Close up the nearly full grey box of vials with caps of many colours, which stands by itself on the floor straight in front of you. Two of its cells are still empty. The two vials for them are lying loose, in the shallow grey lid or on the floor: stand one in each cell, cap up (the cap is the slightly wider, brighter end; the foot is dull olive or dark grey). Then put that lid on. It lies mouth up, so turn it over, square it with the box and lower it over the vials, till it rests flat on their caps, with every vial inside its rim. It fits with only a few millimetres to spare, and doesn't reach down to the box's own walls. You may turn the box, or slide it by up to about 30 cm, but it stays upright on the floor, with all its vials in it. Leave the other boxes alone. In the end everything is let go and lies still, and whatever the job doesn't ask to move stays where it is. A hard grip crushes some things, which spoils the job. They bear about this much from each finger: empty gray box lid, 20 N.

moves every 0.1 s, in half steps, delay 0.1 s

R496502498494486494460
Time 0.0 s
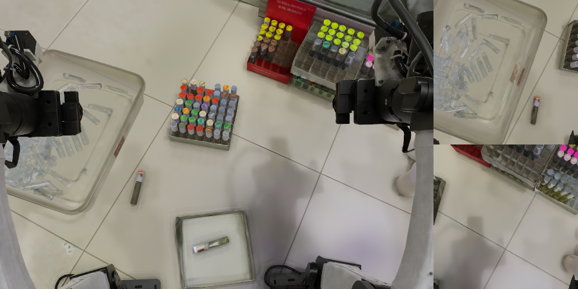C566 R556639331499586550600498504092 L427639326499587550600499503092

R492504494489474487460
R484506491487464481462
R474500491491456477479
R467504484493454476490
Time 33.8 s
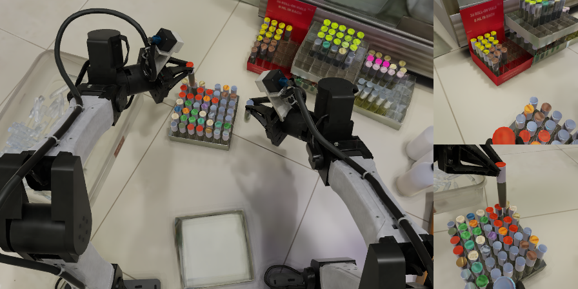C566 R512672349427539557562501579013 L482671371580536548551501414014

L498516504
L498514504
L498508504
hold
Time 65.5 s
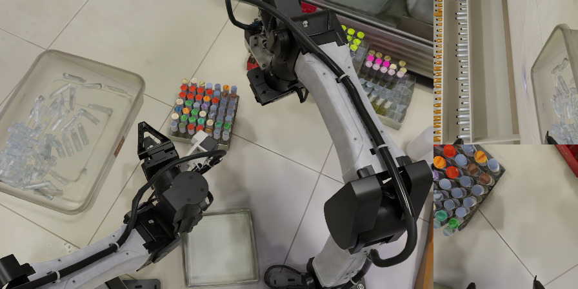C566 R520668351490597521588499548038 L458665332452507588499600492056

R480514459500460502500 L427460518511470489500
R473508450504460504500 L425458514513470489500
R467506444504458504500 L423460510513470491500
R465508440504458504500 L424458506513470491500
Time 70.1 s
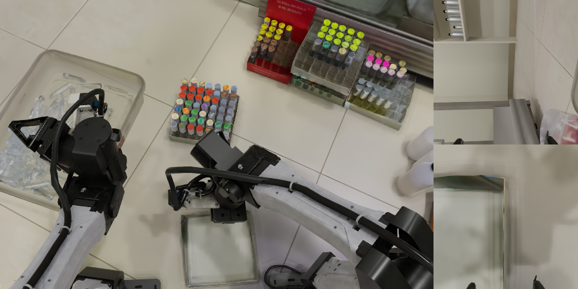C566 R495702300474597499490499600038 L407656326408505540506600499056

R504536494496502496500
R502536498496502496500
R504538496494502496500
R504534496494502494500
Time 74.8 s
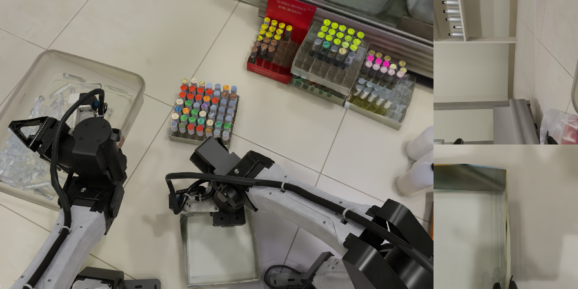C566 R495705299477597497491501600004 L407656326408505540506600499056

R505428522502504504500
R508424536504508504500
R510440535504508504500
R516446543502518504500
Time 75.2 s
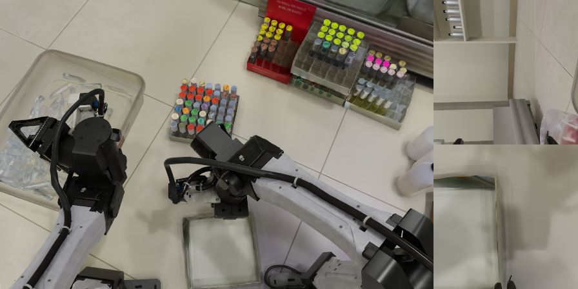C566 R496693302476597498495501600002 L407656326408505540506600499056

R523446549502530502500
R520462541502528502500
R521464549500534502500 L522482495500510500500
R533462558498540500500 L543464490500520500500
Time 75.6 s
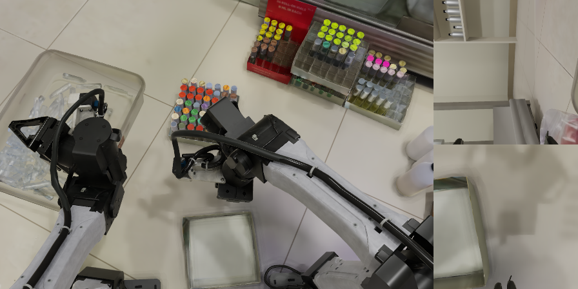C566 R499685308475597502506500600002 L407656325408506540506600498056

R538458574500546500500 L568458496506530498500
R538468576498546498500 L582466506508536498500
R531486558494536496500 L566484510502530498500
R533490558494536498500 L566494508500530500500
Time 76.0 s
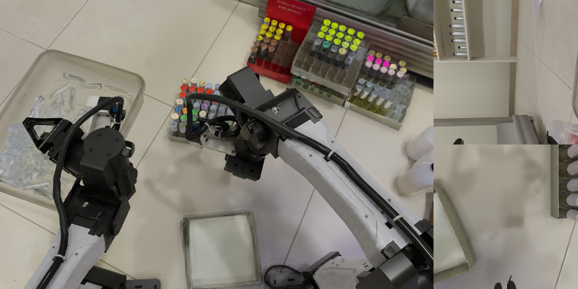C566 R504676318475596509528498596002 L417650325416505554506600499056

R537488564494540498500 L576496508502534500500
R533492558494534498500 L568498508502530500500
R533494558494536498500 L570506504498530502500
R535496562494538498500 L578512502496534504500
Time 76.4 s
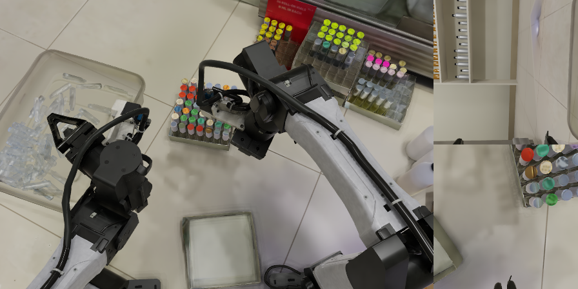C566 R509672328477596513546499589002 L430648326428505570507600500056

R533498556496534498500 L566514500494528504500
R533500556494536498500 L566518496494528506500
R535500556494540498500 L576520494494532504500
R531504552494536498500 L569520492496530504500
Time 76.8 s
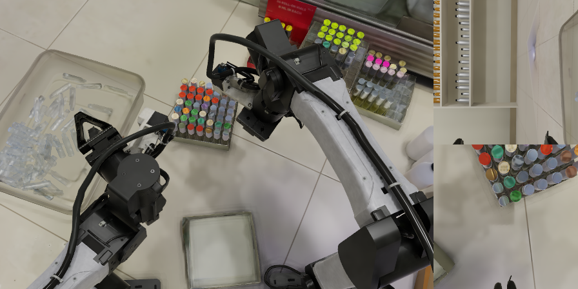C566 R512669336479596517559499581002 L441647326441505580506600498056

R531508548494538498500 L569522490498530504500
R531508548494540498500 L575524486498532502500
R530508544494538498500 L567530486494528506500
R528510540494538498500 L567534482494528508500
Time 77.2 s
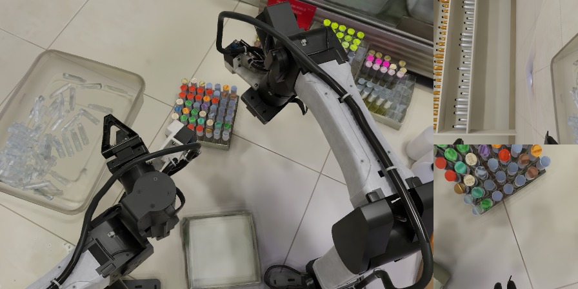C566 R515667344482596520573499569002 L453647325457504590507600498056

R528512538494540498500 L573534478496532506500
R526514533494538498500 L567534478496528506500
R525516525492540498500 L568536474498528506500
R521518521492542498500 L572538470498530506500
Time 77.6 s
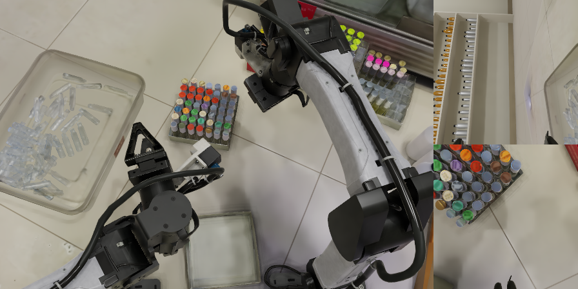C566 R518666348485596523583500555002 L465648322473505596506600497056

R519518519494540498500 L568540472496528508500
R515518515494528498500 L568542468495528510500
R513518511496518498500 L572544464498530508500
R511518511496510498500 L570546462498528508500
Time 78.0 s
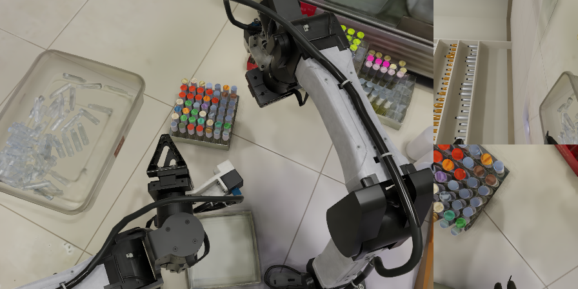C566 R519666350489596524591500541002 L479650316493504600507600496056

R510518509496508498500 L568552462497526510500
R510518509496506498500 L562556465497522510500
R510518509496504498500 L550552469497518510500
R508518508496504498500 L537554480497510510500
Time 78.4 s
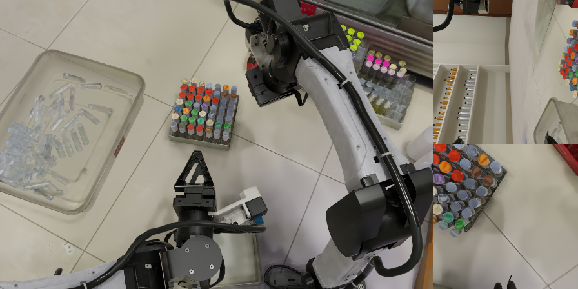C566 R519666350490597524592500539002 L491655310508505600504600495056

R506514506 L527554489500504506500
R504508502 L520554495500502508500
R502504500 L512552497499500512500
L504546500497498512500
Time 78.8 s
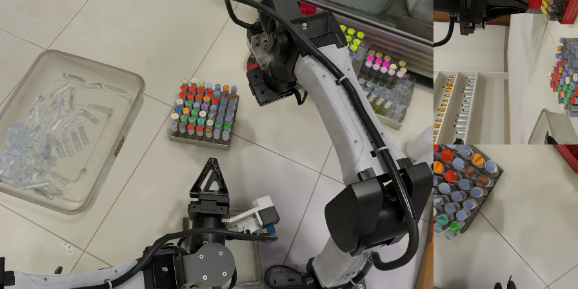C566 R520668351491597523592500538002 L496659310510504599507600495056

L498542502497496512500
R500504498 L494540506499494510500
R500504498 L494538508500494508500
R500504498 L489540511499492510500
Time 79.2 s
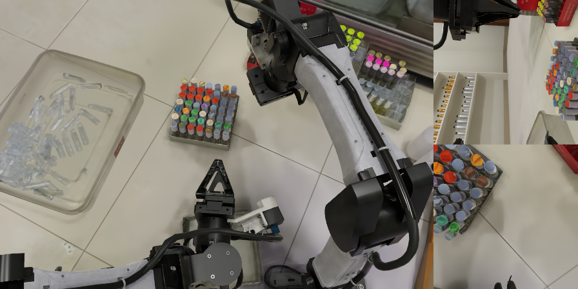C566 R520668351491597523592500538002 L498661311510504599507600495056

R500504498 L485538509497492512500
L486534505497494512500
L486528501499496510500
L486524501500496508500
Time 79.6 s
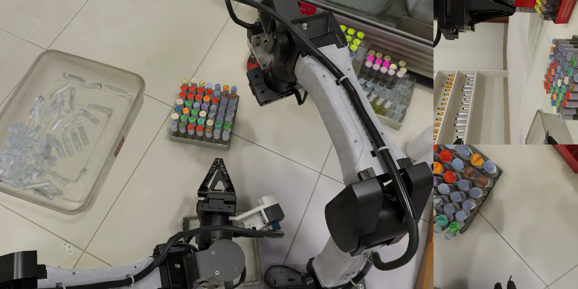C566 R520668351491597523592500538002 L498663312508505600506600495056

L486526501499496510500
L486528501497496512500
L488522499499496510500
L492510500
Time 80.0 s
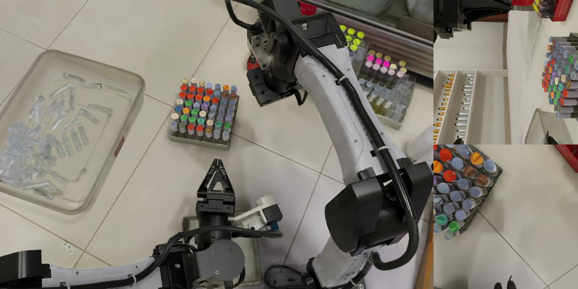C566 R520668351491597523592500538002 L497665312507506600503600494056

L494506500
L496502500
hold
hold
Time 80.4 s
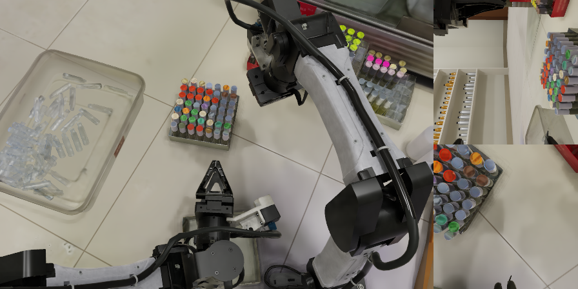C566 R520668351491597523592500538002 L496666312506505600502600495056

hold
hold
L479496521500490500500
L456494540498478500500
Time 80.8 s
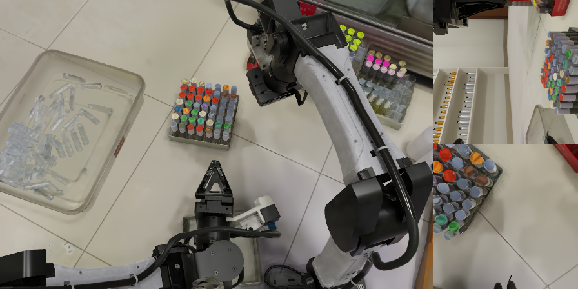C566 R520668351491597523592500538002 L495666313504505600502600495056

L458494538498480500500
L454484538500478494500
L448474541503476488500
L439472547505472488500
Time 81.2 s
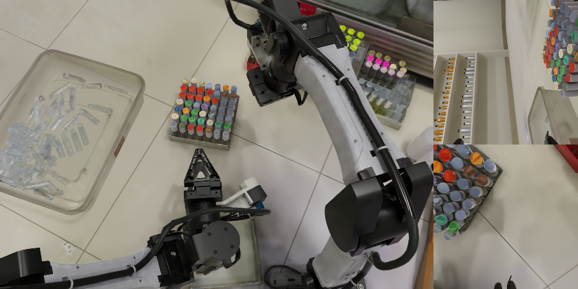C566 R520668351491597523592500538002 L486667319491507599497600493056

L436470543505472488500
L434470540505472490500
L436468539504472492500
R498500496500488500536 L434468534504472492500
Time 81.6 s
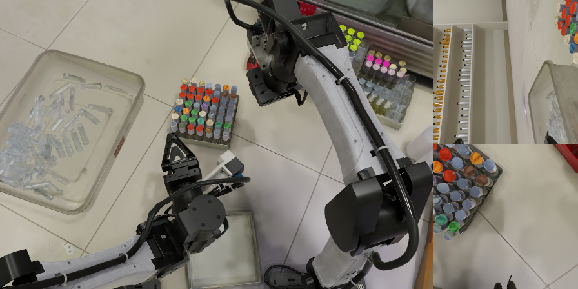C566 R520668351491597523592500538002 L473666326472506596500600494056

R496502492500478500536 L432466532504472492500
R495502488500468500517 L432462530507472490500
R489504479500464500500 L430460526507472490500
R483502473502460502500 L429460522507472490500
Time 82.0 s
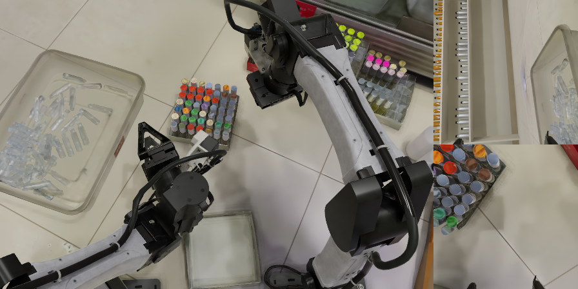C566 R520670350491597520589499545037 L459666331454507589500600493056

R480500467504460504500 L429460520509472490500
R472492458506458506500 L427460516513472489500
R467488450508456506500 L425460512511472491500
R463488446508456506500 L425460510511472491500
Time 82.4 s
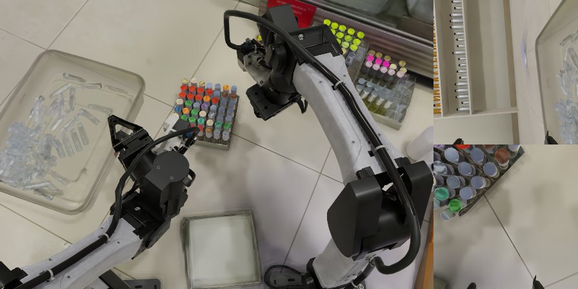C566 R519675345488598516580500560037 L443664333436507577501600492056

R459494442508454506500 L426460504510472493500
R457498438508456506500 L424460500512472493500
R457500436506456506500 L424462498510474493500
R456504430506454506500 L424460492510472495500
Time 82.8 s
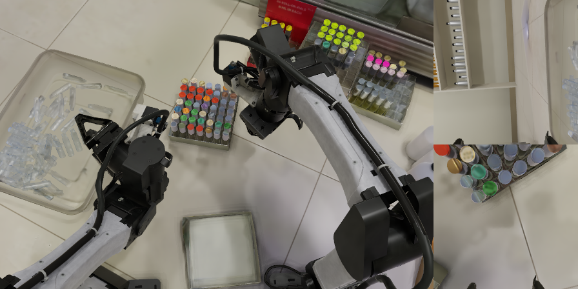C566 R515677337485598514568500573038 L430662332424507565503600493056

R454508427506454508500 L426460490512474495500
R460504434506458508500 L440462493512478495500
R458506432504458508500 L448462491510482497500
R456510430504458508500 L452462491510484497500
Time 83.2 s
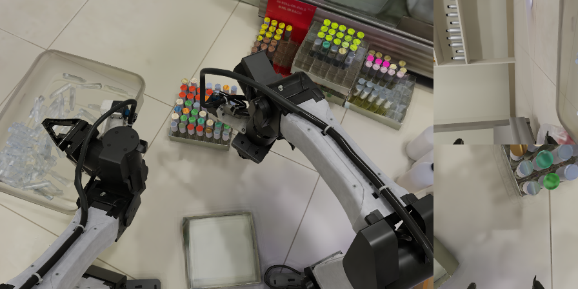C566 R510682326482598510552500585038 L417661329414506551504600494056

R460510432504460508500 L460464494510486497500
R460512432504458508500 L466466494510488497500
R458516430504456508500 L468466494510490497500
R463512438504462506500 L474466497510492497500
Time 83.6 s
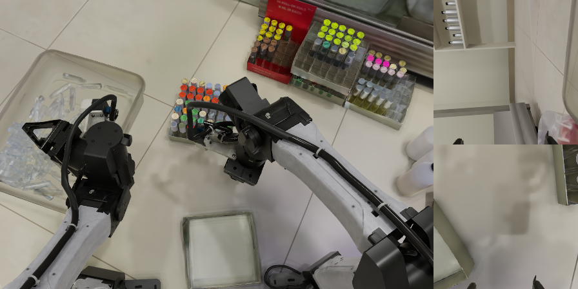C566 R505687316480598507535501594038 L409660326409506542504600494056

R465516438502460506500 L488466503512498497500
R465516442504458508500 L497468510512502497500
R469512446502462508500 L501470510512504497500
R474510455502462508500 L503470510512504497500
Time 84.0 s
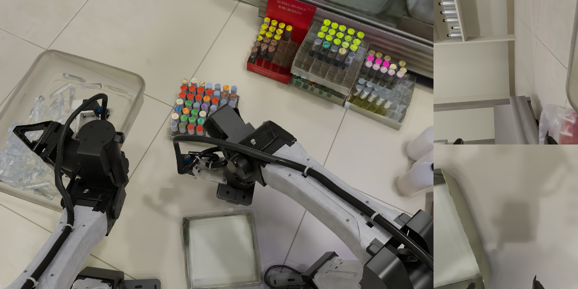C566 R501693307480598502517501599038 L407660325408507538505600494056

R476508463502464508500 L503470510512504497500
R478508463502466508500 L503470510512504497500
R478504467502468508500 L503476510510504497500
R483498475502476508500 L502488506506502498500
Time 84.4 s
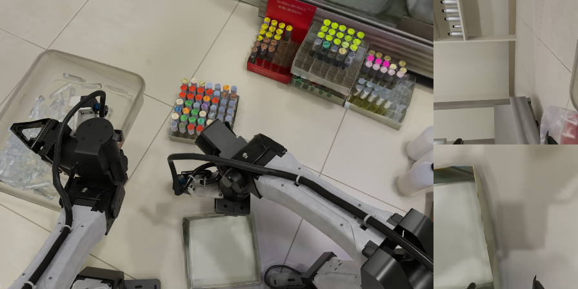C566 R499697302479598499503501600038 L407657325408506538505600497056

R485498481502482508500 L502496504
R487500483500486508500
R487502481500488508500
R485502481500488508500
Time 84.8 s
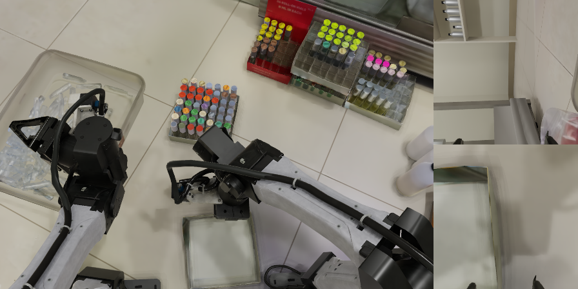C566 R498699301479598499497501600038 L407656326408506539505600498056

R485504479500488506500
R487500483500488506500
R489498485500490506500
R491494487500492506500
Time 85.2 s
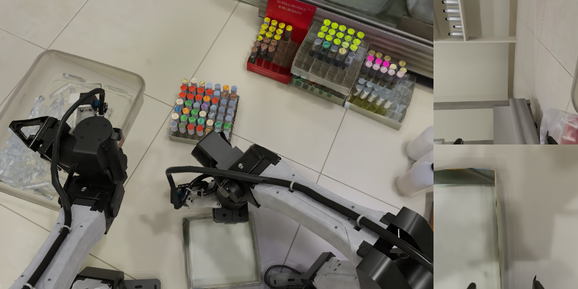C566 R497700299478598498495500600038 L407656326408506539506600499056

R491492487500492506500
R489492489500492506500
R489490489500492506500
R490490491500494506500
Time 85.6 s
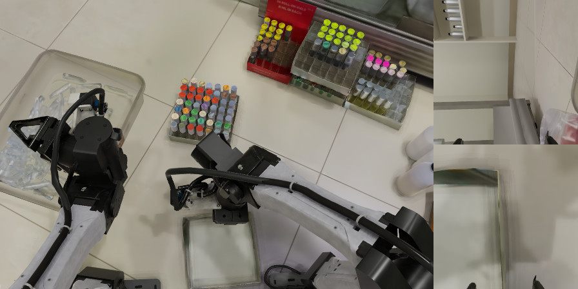C566 R497701299478598498493501600038 L407656326408506539506600499056

R494492496500496504500
R496492498
R498496498
R498496500
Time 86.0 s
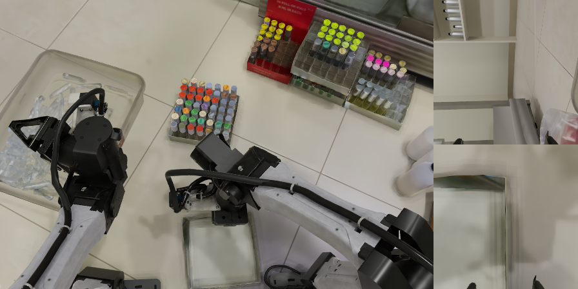C566 R496700298477597497491501600038 L407656326408506539506600499056

hold
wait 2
R500518502
R500534502500498500500
R502538498
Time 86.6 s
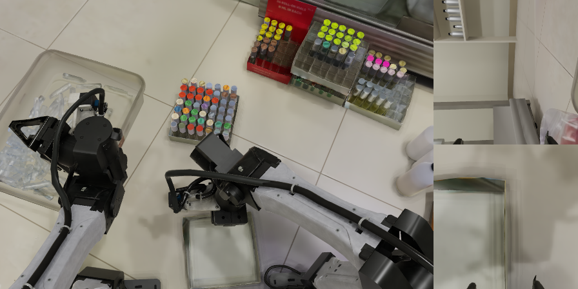C566 R495700298475597498491500600038 L407656326408505539506600499056

R508544492
R506544494
R506544494496500496500
R508540494496500496500
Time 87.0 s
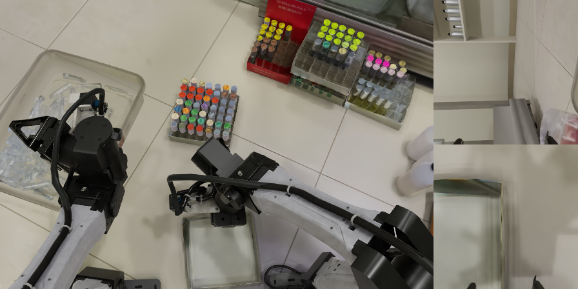C566 R495705299474597499490498599038 L407656326408506539506600499056

R508536494494500496500
R508536494494500496500
R506536494496500496500
R508534494496500496500
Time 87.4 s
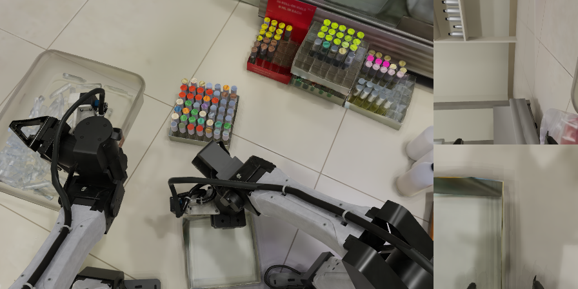C566 R495708298474596499490498599038 L407656326408506539506600499056

R508528494494502494500
R508524494494502494500
R508520496496502496500
R506516496
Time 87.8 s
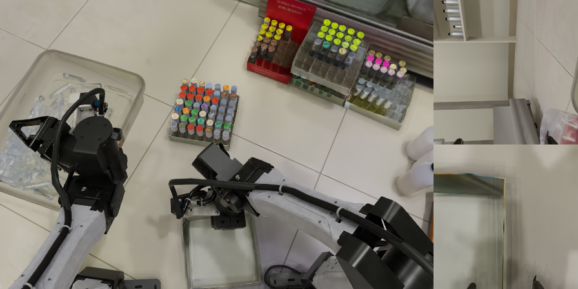C566 R495710298474597498490499599038 L407656326408506539506600499056

R508516496
R508516496
R506514496
R504510498
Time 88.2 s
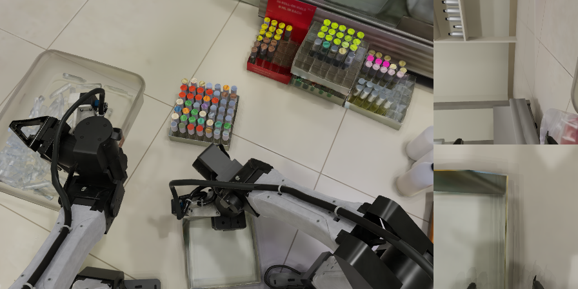C566 R496711298475597497490500599038 L407656326408506539506600499056

R502504500
hold
R500500500500500500469
R500500500500500500469
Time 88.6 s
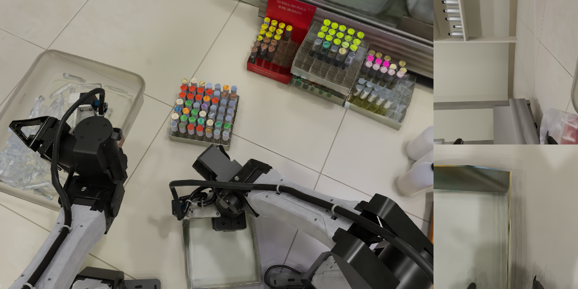C566 R496712298476597497490501599029 L407656326408506539506600499056

R500500500500500500487
hold
hold
hold
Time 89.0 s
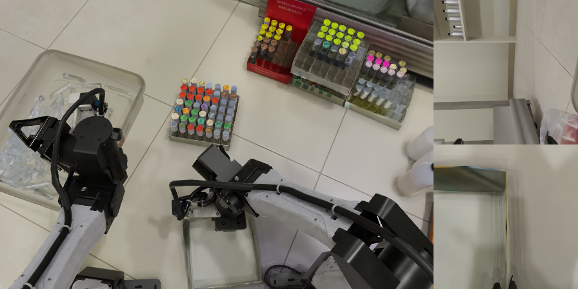C566 R496712298476597497490500599004 L407656326408506539506600499056

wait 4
R490488507504500504500
R481476515508500508500
R486472537508500508500
R491468556506500508500
R494466580506498508500
R499472590504496506500
R505468588504504506500
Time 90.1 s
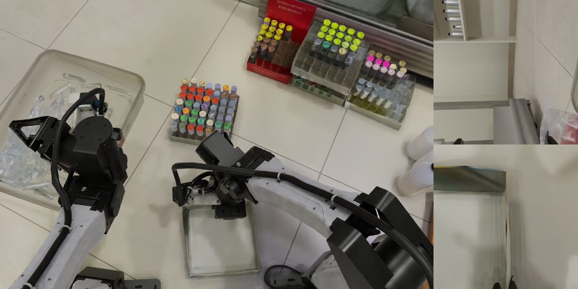C566 R496710305474597498492500600004 L407656326408506539506600499056

R508460583506510504500
R510446573506522504500
R513440563504530504500
R517434553504538504500
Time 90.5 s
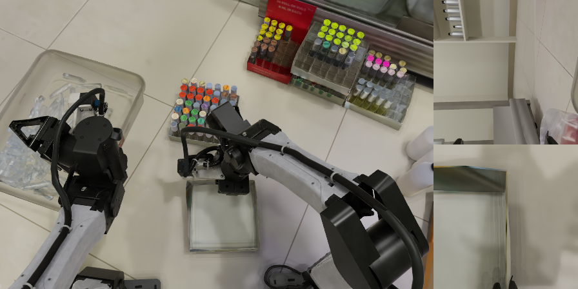C566 R498705317473596501500499600004 L407656326408506539506600499056

R519428547504544502500
R522420543504548502500
R524410543508550502500
R528406546510552503500
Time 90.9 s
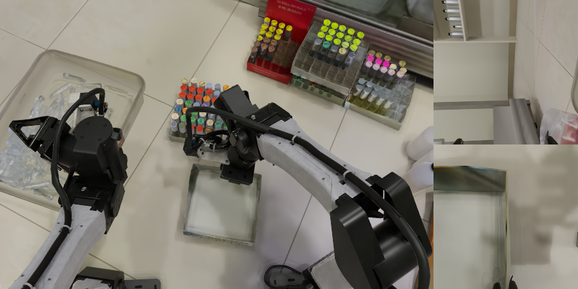C566 R502698320475597502519503598004 L407656326408506539506600499056

R530406544510552503500
R532410544510552503500
R534410544512552501500
R535412548510552501500
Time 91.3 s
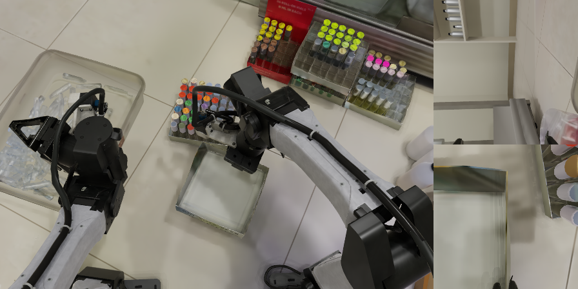C566 R506688324477597507542504591004 L407656326408506539506600499056

R537414550510552501500
R539420556510552501500
R539430558508552498500
R539444564506552498500
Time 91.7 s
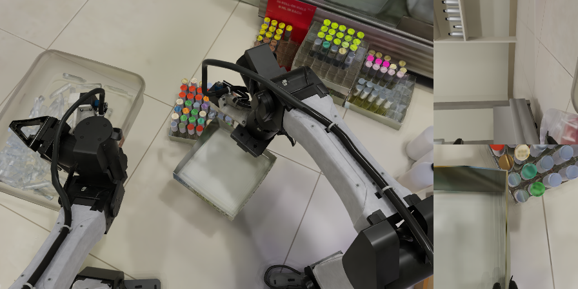C566 R510677331480597514563502578004 L407656326408506539506600499056

R540454568504552496500
R538462566504550496500
R537466562504544496500
R531470552504538498500
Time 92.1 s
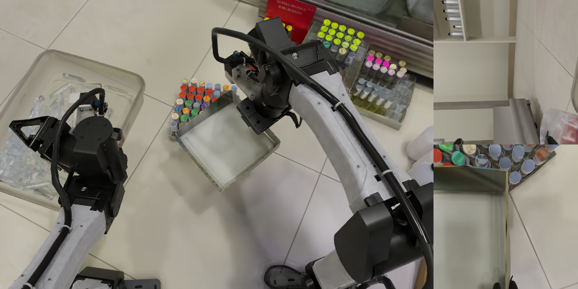C566 R514672340484597517579502561004 L407656326408506539506600499056

R524476537506526498500
R522478531506522498500
R520478531506520496500
R522480531504520496500
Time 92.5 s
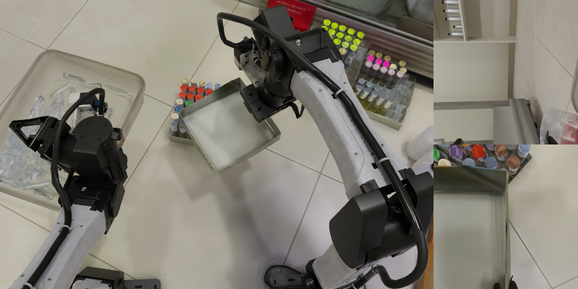C566 R517671345486597519586502551004 L407656326408506539506600499056

R522482529504520496500
R522480529504520496500
R520478529506518496500
R520480529506518496500
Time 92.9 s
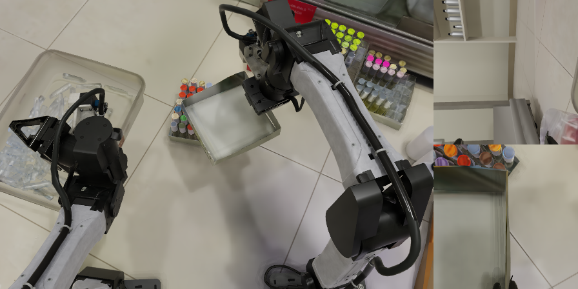C566 R518671348488597519589502545004 L407656326408506539506600499056

R519482523506514496500
R517482517504512496500
R515482513504508498500
R515482513506506498500
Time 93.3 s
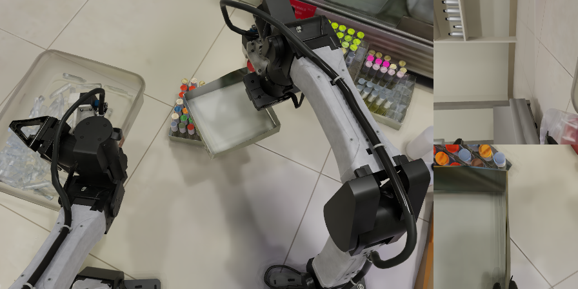C566 R518670350490598519591502541004 L407656326408506539506600499056

R513482513506506498500
R511482511506506498500
R510484509506504498500
R508490504
